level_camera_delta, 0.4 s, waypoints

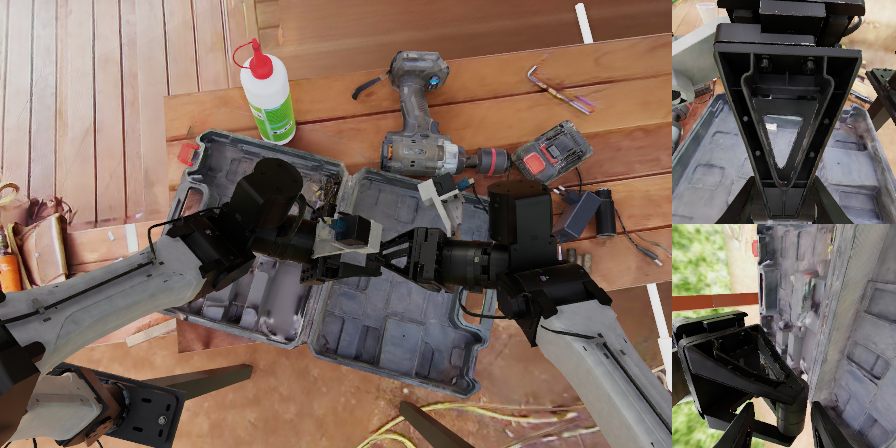R 64 623 116, -87 47 15, 46 88 -6, 42. L 53 629 117, 91 39 -14, -15 -2 -99, 38. Camera 769, 0 97 25, 100 0 0

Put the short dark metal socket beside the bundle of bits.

R495508501497498499499 L500500500500500500485
